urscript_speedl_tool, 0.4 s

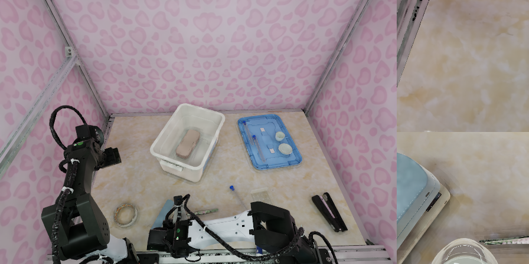R -81 833 250, -11 77 62, 99 1 16, 74. L -385 730 443, -15 91 38, 93 0 37, 84. Camera 885, -1 77 63, 100 2 0

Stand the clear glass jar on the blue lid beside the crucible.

speedl(in_tool([-0.001, 0.001, 0.001, 0.00, 0.00, 0.00]), a=5) # right
rq_move(55) # right
speedl(in_tool([-0.001, 0.000, 0.001, 0.00, 0.00, 0.00]), a=5) # left
rq_move(28) # left
